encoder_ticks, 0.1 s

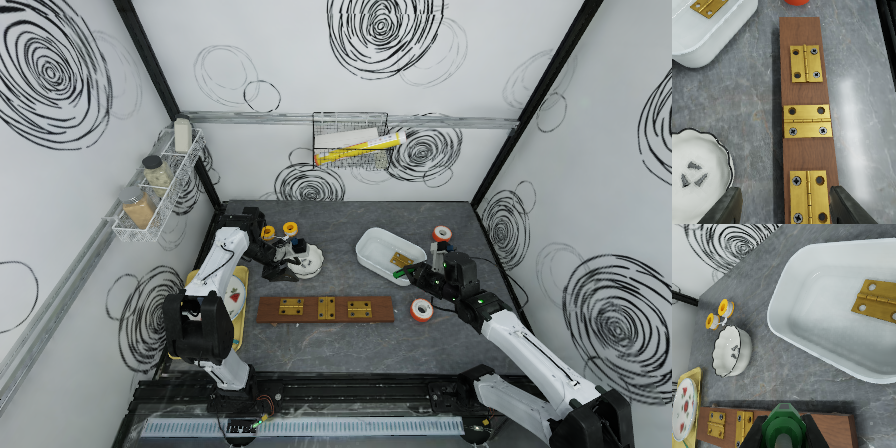R joints 19 57 39 -16 -12 45, 298 -159 187, 69 47 -55, -2 -74 -67, 21. L joints -3 95 84 -79 43 87, 288 175 198, -2 -68 -73, -100 1 2, 53. Camera -122 74 900, 64 -2 -77, 0 -100 2
2268,2698,2495,1872,1913,2559,21,2010,3128,3005,1153,2533,3035,53

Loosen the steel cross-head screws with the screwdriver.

2253,2741,2470,2048,1817,2697,0,2002,3163,3001,1228,2679,3003,54
